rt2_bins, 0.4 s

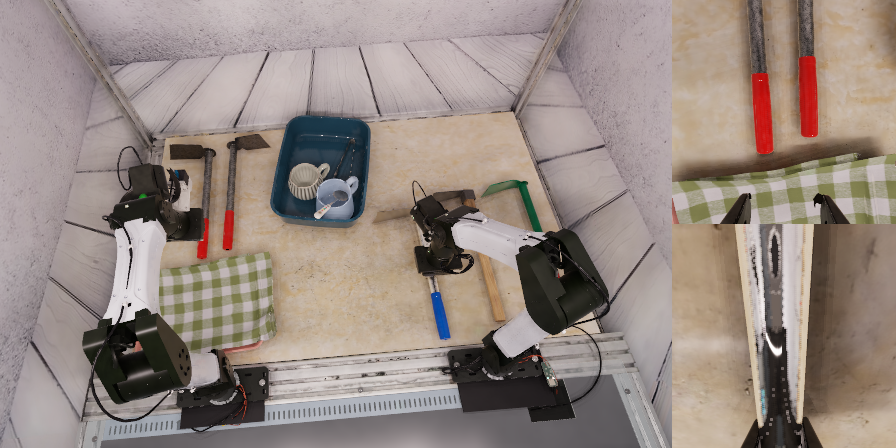R 227 -203 19, -1 1 -100, 1 -100 -1, 20. L 325 350 168, 40 -3 -92, -6 -100 1, 44. Camera -127 45 960, 48 -2 -88, -8 -100 -2

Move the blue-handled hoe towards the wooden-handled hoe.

0 129 127 129 128 126 127 255 128 128 128 128 128 128 135
